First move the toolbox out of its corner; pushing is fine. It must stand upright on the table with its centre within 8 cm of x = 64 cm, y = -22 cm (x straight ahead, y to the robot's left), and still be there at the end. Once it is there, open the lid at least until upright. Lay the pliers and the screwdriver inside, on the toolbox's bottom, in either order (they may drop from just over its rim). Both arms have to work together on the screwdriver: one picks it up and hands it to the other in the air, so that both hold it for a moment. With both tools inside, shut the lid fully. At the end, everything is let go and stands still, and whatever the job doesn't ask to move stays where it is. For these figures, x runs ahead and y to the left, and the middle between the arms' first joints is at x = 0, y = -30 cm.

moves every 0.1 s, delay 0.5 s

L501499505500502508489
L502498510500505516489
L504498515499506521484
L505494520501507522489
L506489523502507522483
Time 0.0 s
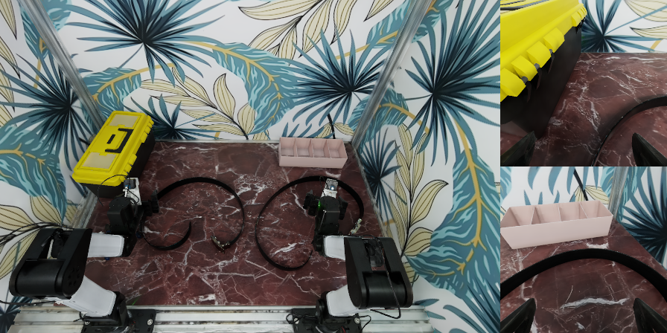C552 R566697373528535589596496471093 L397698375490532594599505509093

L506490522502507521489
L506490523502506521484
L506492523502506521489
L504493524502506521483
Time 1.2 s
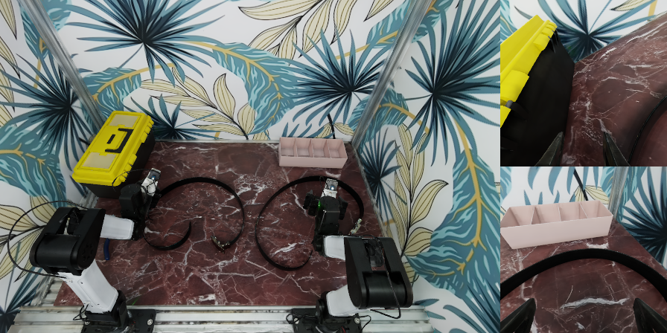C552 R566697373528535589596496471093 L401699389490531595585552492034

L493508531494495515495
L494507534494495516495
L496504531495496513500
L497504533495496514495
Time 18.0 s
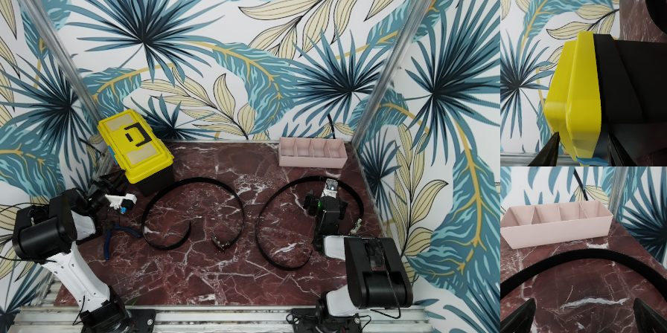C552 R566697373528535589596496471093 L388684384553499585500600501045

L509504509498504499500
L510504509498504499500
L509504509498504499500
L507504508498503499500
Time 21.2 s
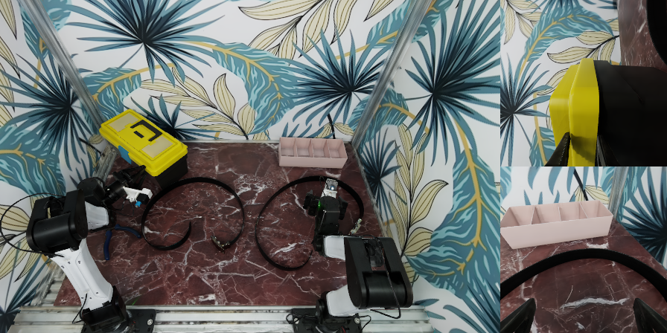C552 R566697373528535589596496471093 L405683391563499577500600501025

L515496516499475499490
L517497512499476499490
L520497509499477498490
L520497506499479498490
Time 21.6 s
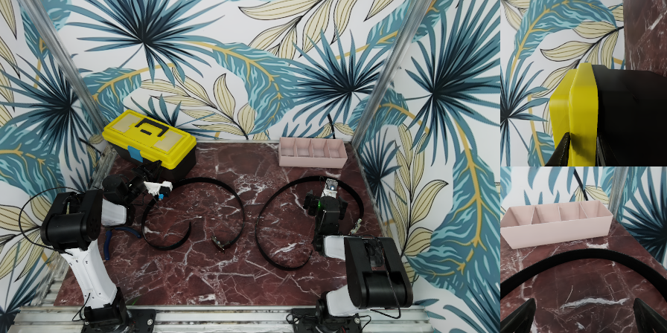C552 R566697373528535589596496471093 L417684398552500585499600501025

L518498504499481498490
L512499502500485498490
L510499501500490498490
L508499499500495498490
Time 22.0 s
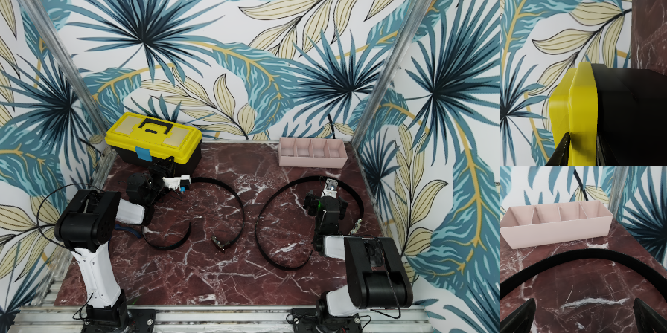C552 R566697373528535589596496471093 L427684403535501594498600500025

L508499499
L508499498
L510499498
L511499497501502498490
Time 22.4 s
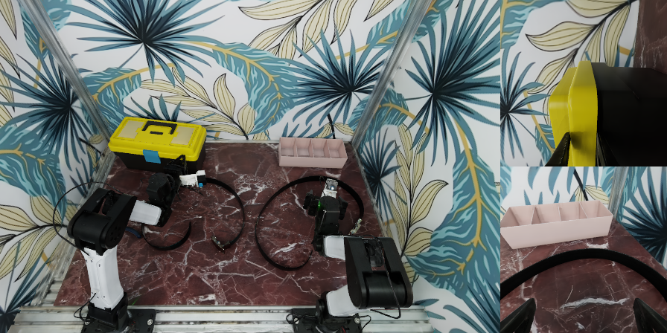C552 R566697373528535589596496471093 L436683405520502598497600499025

L512499497501503498490
L514498497501504498490
L515498497501504498490
L513498497501505498490
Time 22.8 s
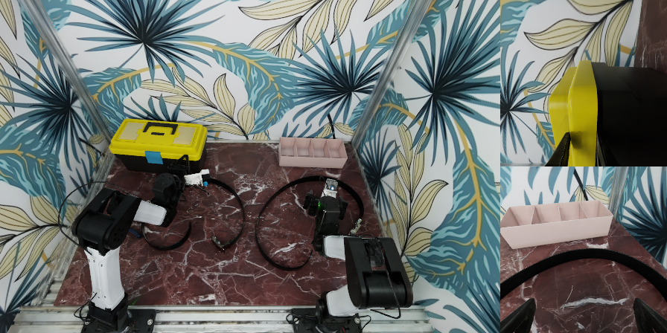C552 R566697373528535589596496471093 L438683405515502599498600499025

L512498496501505498490
L511498496501506498490
L511498496501506498490
L511498496501506498490
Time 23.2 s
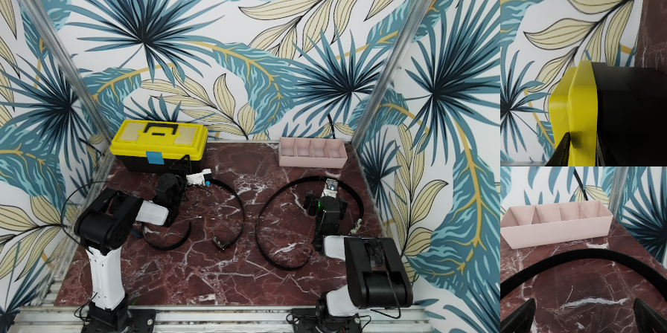C552 R566697373528535589596496471093 L440683405513501599498600499025

L511498496501506498490
L511498496501505498490
L510498496501505499490
L510498496501505499490
L509499497500505499490
L507499497500504499490
L505499498500503499490
L502499499
hold
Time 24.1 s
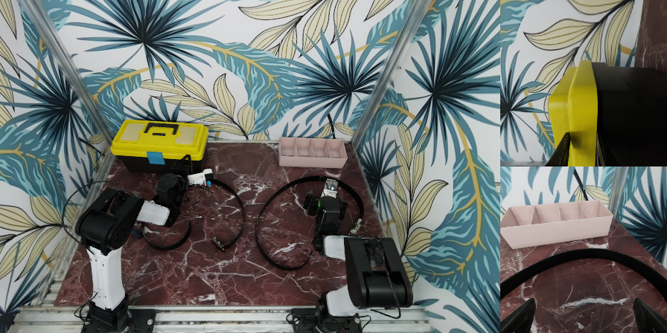C552 R566697373528535589596496471093 L440683405514501599498600499025

hold
hold
hold
L499499500500500500514
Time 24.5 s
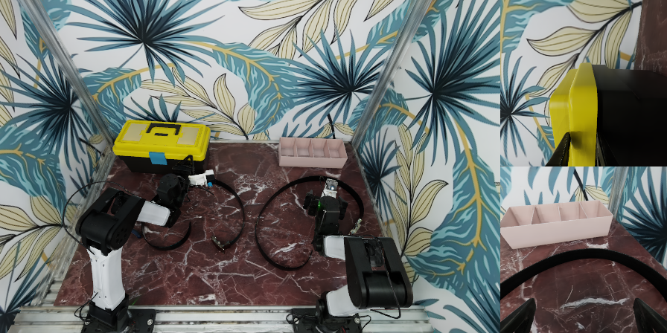C552 R566697373528535589596496471093 L442683405517501598498600499025

hold
L499497498501500499523
L487491500503494498511
L476491489504492497500
L472489476504492495500
L472484478505492495500
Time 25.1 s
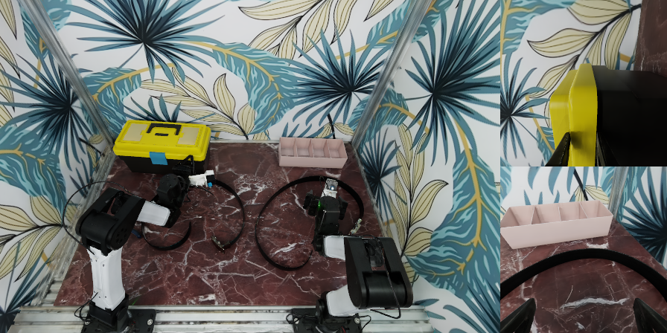C552 R566697373528535589596496471093 L444683404521501598498600499031

L466476487505493488495
L460475494503495482495
L447481498499495477492
L438484504497495475495
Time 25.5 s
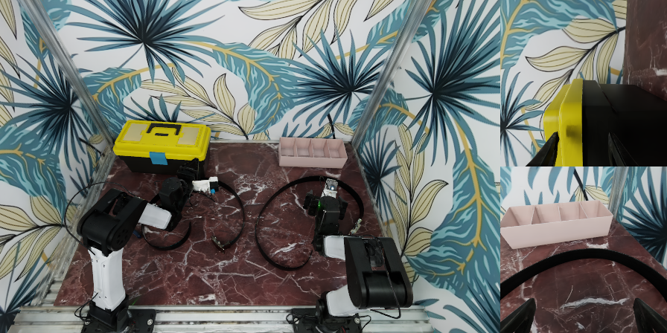C552 R566697373528535589596496471093 L448688399528506596497600495047

L451483507499495480500
L455484507499496480495
L454486506498496480495
L457487505498495483500
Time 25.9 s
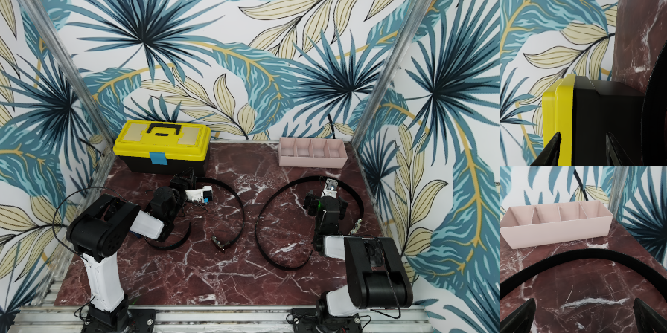C552 R566697373528535589596496471093 L441689391531509595508599488041

R500501500 L449488506497493483495
R500502499499500500500 L449489506496494482495
R500502499 L455490506497495484500
R495502499498498500494 L449490507497494483495
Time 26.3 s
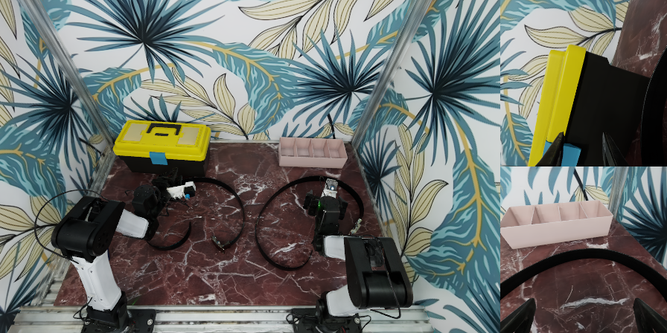C552 R566697373528535589596496471093 L430689392534508594525595483035

R489502499496496500494 L449489508497495482495
R489502499496495500500 L454489509498494485500
R479495502497492501485 L449491510497494484495
R470487505498488501485 L448495510495494483495
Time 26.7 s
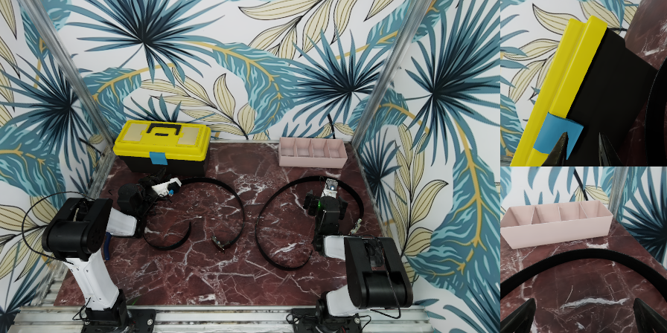C552 R566697373528535589596496471093 L418689393535508593541588476029

R470485506499488501492 L453498510495494485500
R468482506499487501485 L447500510494493484495
R466483505499487501485 L447501509493494482495
R469486505499488501492 L451501509494494484500
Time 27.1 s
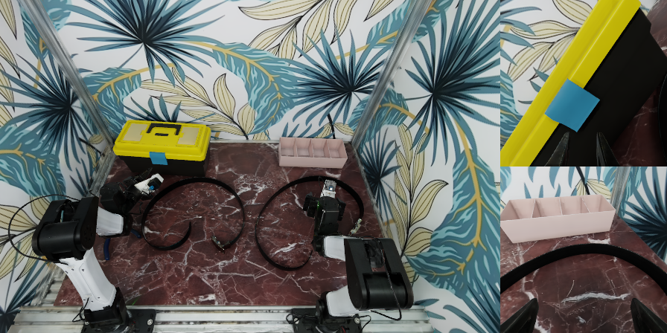C552 R564699372527539588596495473084 L407688393537507593555579472024

R468483505499488501485 L446501508493493484495
R467482505499487500485 L445502508493494483495
R470482505500488500492 L450501508494494485500
R468481505500488501485 L445502508493493484500
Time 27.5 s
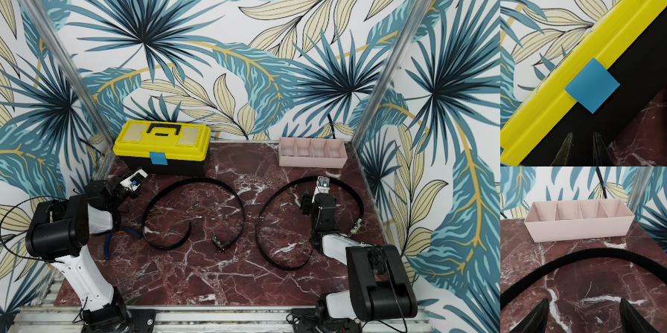C552 R556695374517540590599496483062 L396687394539506592567567467017

R467482504499487501485 L445503507493493482500
R469483504500488501492 L448502508494493485500
R465478504500486501485 L445505510492492483495
R461477504500485501485 L445506514490493480495
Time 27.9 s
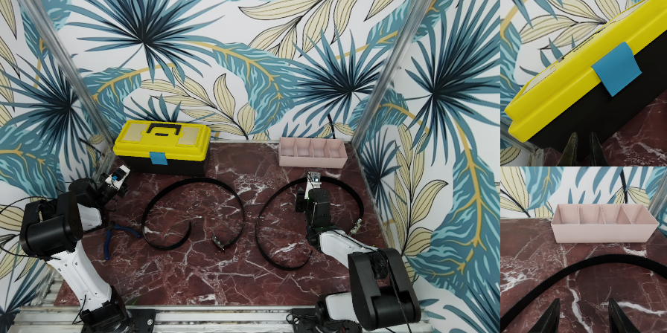C552 R545690376504540591600497497044 L382688395541506591578550462011

R458470507502485501477 L449508522489495479493
R458467509503485502485 L453511526487497479500
R470477506502489501500 L465510520489496485500
R482489503500493500500 L473510526488499486500
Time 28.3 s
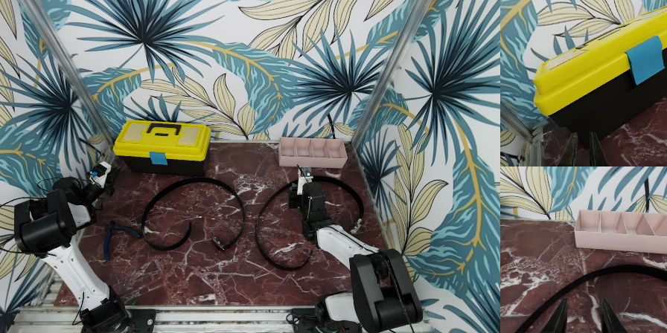C552 R538687377496541591600498506026 L372689396543505590584536459009

R491501500498496499500 L477510534487500485500
R494503499498497499500 L478509532490499488500
R494501500 L483511534488499488500
R494499500 L489512536488501487500
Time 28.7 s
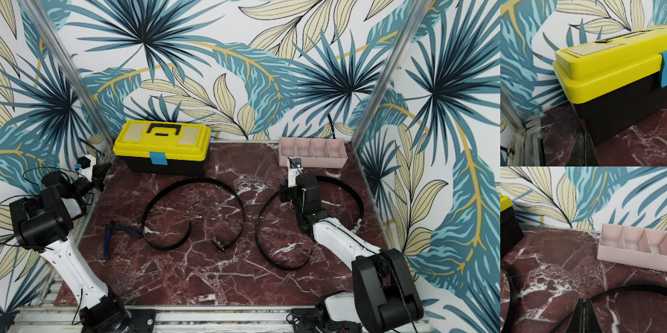C552 R527677380483538591598499519000 L363690403547505588587516453000

R495499501 L487509538489500489500
R496498501 L487507539491500490500
R498498501 L485506540492499491500
R499498500 L481505536494497493500
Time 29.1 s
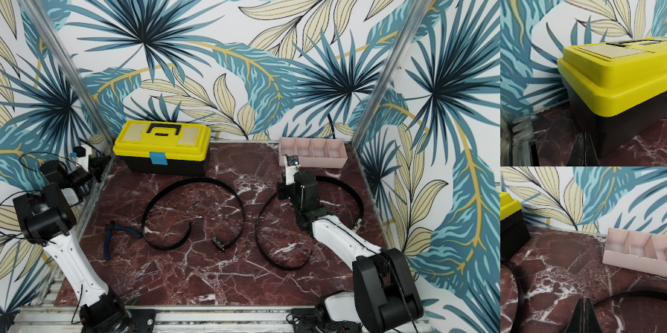C552 R525676380480538590598499522000 L360691412554506584584500446000

L488503527498494497500
L494501519502491501500
L503499512504489503500
L510498509505489505500
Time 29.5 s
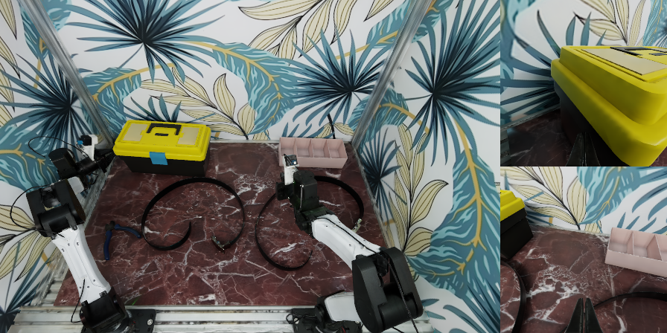C552 R523676380478539590597499524000 L364692424564506577577487437000

L516497504504489504500
L523481503507491505500
L530469504509493506500
L535468504510494506500
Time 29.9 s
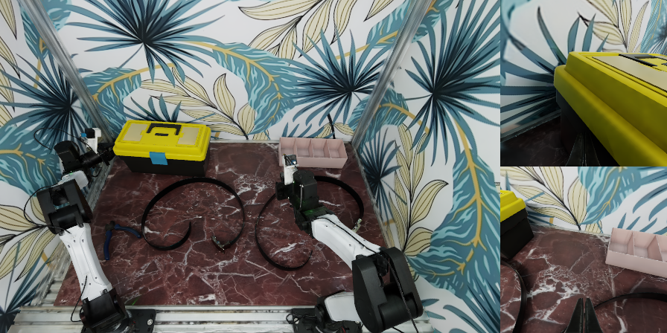C552 R523676380478539590597499524000 L366692430567505574573482434000

L534470504510494506500
L531471503509493506500
L527473503509492505500
L525473503509492505500
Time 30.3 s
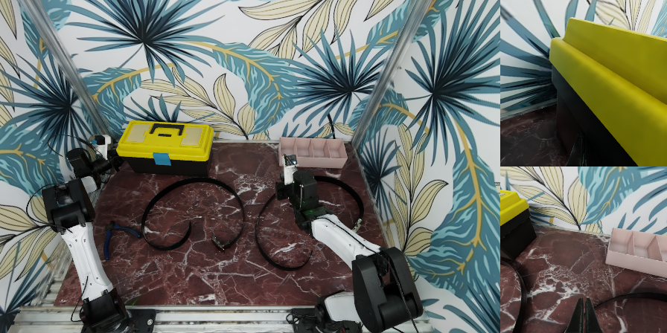C552 R523676380478539590597499524000 L373700428563508577576478440000

L525473503509492505500
L525473503509492504500
L527473503509492504500
L527473504510492504500
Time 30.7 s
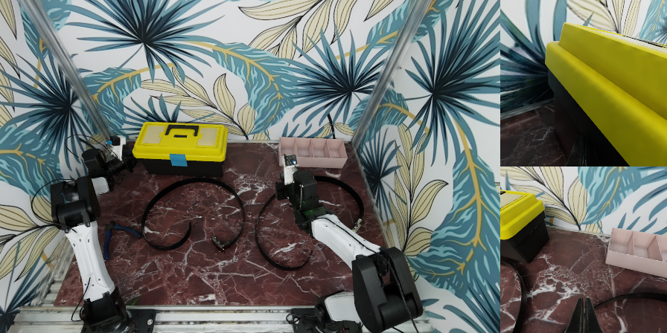C552 R523676380478539590597499524000 L388699426565508576575479438000

L528473504510493504500
L526474503509493504500
L514473506509492503500
L510474507509493503500
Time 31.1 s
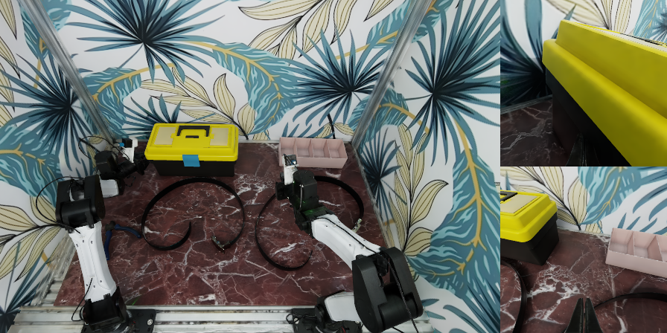C552 R523676380478539590597499524000 L399699423564509576576478439000

L507474508509493503500
L505475508509494503500
L502474508509494503500
L494474508509494503500
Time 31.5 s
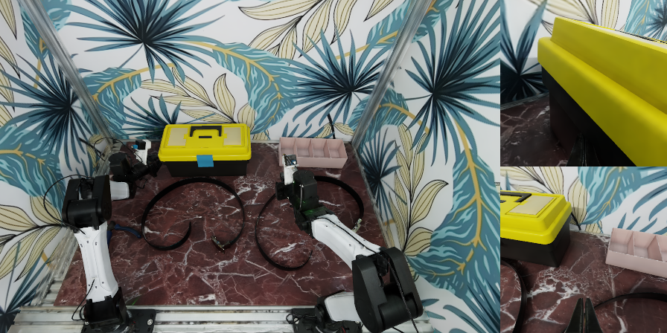C552 R523676380478539590597499524000 L412699421565510575575479438000

L487474508509494503500
L482474508509493503500
L479474508509493503500
L477474508509493502500
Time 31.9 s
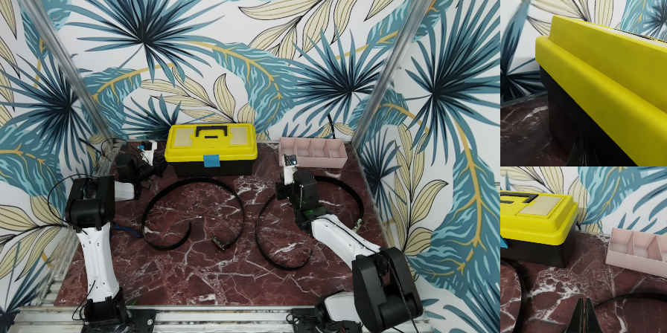C552 R523676380478539590597499524000 L417699421565511575575479438000

L474475509509493502500
L474475509509493503500
L475475510509492503500
L475476511509491503500
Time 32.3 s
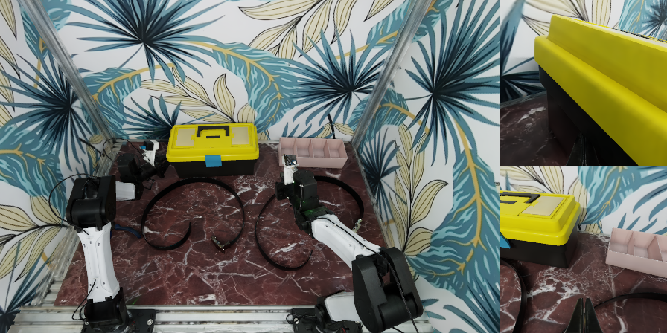C552 R523676380478539590597499524000 L418699420566511575575479437000

L476476512509490503500
L476476512508490503500
L476476513508490503500
L476476513508490503500
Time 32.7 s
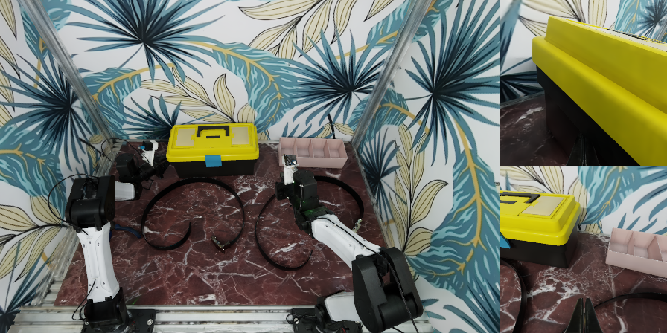C552 R523676380478539590597499524000 L418699419568510573573478435000

L478478512508490503500
L484483511507492503500
L491489508505495502500
L497496505502497502500
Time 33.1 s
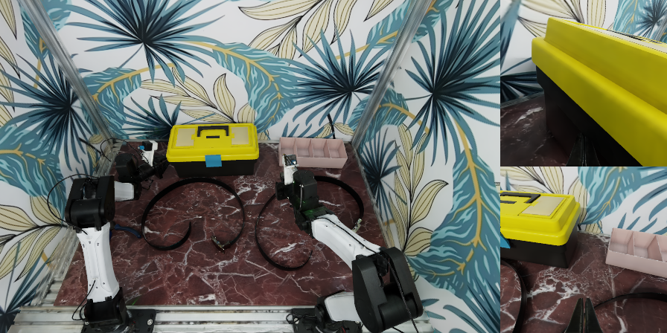C552 R523676380478539590597499524000 L418699419568510573573479435000

L499500502
hold
L501502500
L502502499
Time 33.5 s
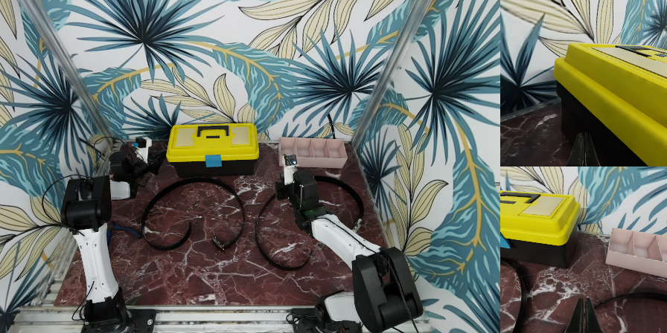C552 R523676380478539590597499524000 L413693421563506577577483439000

L502502499
L502502499
L501502499
hold
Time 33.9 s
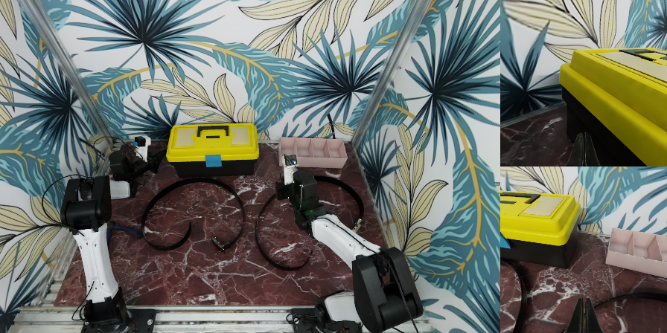C552 R523676380478539590597499524000 L412692422561506579579486440000

R486500505498502506516 L497498496497498494500
R472500510496504512516 L493494492495495488500
R467501513496505514512 L491492490494493486500
R467508514494505514517 L489493487493492486500
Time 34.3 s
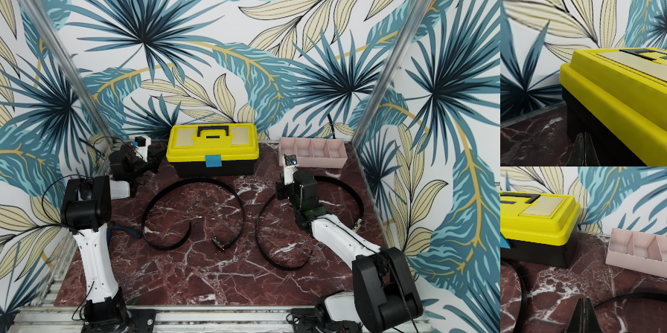C552 R523676380478539590597499524000 L412692422561506579579486440000

R468510514493505513516 L487494487494492486500
R467508515494504512509 L487496487494492487500
R464506515495504512516 L488497486495492486514
R463508515494504511516 L490497486495492486506
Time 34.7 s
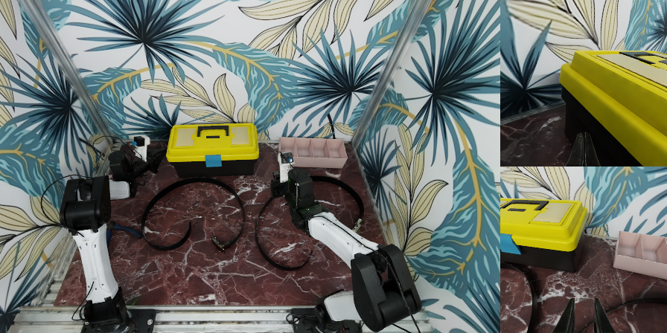C552 R517674381475537589597505525015 L411692421560505580579480442000

R465510514494504511509 L492496486496492486500
R464510514494502509517 L493495486497492486500
R465511513495501508517 L494494486498492486507
R464512513495500506509 L495495486498492486507
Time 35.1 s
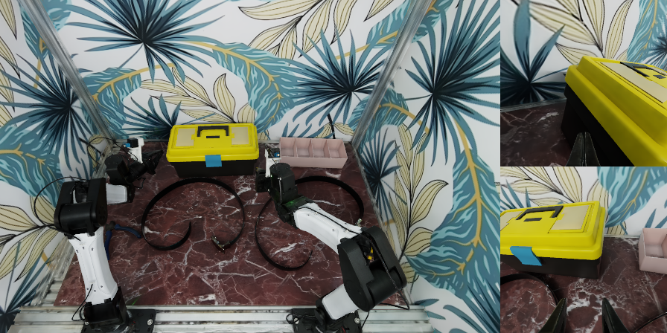C552 R504674385471538588595518524035 L409689418555504583580468449001

R477513509496501504500 L498496483497491484510
R490514506496502501500 L499496481497490482506
R501514504497503500500 L501496479496489481510
R503513504497503499500 L502495479497489480507
